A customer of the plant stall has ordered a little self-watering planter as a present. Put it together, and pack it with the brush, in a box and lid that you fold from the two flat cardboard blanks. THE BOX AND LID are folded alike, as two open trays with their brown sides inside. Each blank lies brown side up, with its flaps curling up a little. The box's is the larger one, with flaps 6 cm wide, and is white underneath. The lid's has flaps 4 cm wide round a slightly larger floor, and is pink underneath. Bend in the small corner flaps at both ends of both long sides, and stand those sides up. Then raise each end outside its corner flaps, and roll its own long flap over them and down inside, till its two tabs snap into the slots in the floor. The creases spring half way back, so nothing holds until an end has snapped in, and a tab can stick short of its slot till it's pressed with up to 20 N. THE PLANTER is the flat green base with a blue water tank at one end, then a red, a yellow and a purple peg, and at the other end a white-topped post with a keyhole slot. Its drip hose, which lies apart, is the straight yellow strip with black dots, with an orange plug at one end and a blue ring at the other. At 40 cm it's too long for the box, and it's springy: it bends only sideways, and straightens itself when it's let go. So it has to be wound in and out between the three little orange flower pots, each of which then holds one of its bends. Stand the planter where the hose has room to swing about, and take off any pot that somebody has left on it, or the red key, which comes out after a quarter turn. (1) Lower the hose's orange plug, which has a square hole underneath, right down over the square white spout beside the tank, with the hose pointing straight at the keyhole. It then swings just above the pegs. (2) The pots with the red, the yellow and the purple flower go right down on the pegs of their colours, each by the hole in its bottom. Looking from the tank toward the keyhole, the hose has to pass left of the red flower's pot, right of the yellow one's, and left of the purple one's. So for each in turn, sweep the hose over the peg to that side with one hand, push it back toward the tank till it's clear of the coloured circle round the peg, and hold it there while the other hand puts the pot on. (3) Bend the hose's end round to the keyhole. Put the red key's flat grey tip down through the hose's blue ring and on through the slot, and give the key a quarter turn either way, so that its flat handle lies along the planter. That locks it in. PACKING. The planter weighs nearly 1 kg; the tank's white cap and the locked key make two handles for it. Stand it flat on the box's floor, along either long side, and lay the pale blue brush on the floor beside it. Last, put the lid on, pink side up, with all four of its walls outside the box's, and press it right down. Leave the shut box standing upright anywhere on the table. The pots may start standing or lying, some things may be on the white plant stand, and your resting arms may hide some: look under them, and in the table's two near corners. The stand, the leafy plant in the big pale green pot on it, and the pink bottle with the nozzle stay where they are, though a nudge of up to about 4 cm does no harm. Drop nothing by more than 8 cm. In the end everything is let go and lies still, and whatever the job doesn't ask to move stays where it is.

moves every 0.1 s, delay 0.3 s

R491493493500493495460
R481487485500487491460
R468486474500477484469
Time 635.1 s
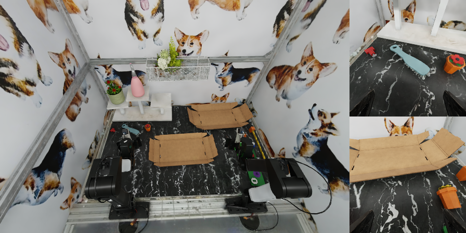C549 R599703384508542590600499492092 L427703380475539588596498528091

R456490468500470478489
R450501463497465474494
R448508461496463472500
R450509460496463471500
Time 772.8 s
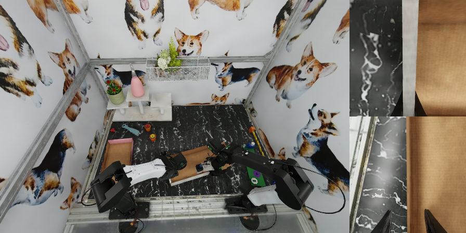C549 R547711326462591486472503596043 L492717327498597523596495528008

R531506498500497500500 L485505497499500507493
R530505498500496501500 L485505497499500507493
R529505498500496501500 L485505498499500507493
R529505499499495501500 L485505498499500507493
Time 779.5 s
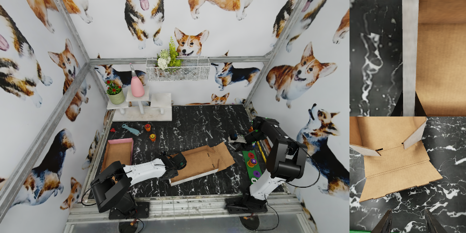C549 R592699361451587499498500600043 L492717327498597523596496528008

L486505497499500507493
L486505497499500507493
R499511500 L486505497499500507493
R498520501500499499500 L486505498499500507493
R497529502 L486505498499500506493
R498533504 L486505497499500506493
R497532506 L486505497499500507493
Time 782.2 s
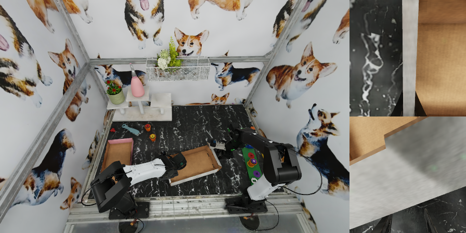C549 R568711354456590494512512599043 L491717327497597523596496528008

R498486503486528495500 L487505497499500506493
R498490502486528498500 L487505497499500506493
R497492501486528499500 L487505497499500506493
R494495499488527503500 L487505497499500506493
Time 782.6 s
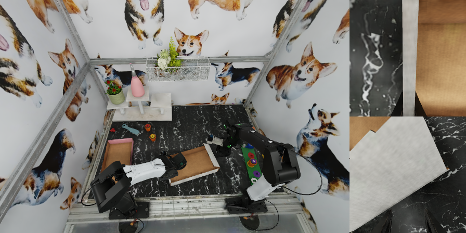C549 R565706355462592492535522591043 L491717327497597523596496528008

R491497499489528506500 L487505497499500506493
R489500498491528508500 L487505498499500506493
R489501498492528509500 L487505497499500506493
R490502499496527507500 L487505497499500506493
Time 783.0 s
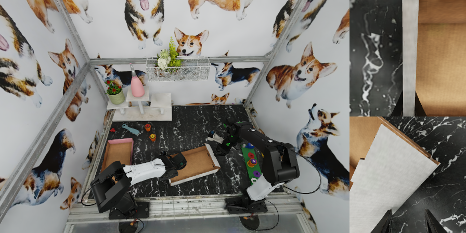C549 R565704354461591488556534576043 L491717327497597523596496528008

R490503502500526505500 L487505497499500506493
R491505503502525504500 L487505497499499506493
R490506504503524504500 L488505497499499506493
R490507506504522502500 L488505497499499506493
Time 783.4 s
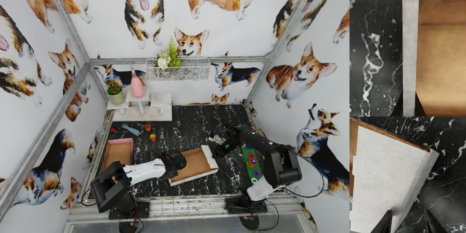C549 R562706350453588489570545555043 L491717327497597523596496528008

R491508507505522500500 L488505498499499505493
R493507509507518494500 L489505498499498505493
R497507512509515488500 L489505498499498505493
R500506516511513484500 L489505498499498505493
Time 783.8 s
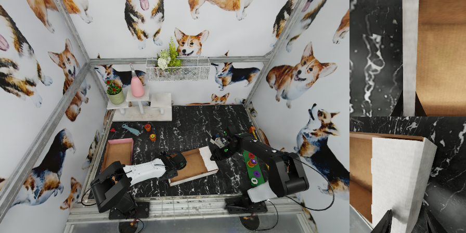C549 R559708347450586497579548538043 L491717327497597523596497527008

R502507517513513482500 L489505498499498505493
R502506515514511479500 L489505498499499505493
R501506514514510477500 L490505498499499505493
R501504514515508476500 L491505498499499504493
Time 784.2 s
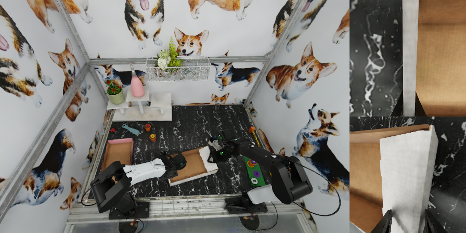C549 R556711345459591503587538532043 L491717327496597523596497527008

R500503515515507475500 L491505498499499504493
R500500516512507483500 L492505498499499503493
R501498516510507491500 L492505498499499503493
R501495515508506497500 L493505498499499503493
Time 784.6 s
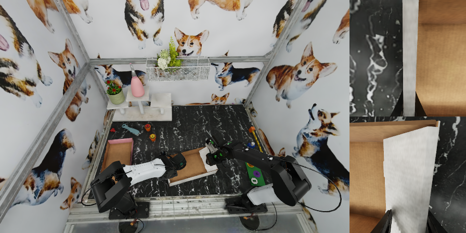C549 R555714345481597513594514532044 L490717327495597523596499527008

R500494515507505499500 L493505498499499503493
R500494515507504499500 L493505498499499503493
R500494515507504499500 L493505498499499503493
R500494515507503500500 L493505498499499503493
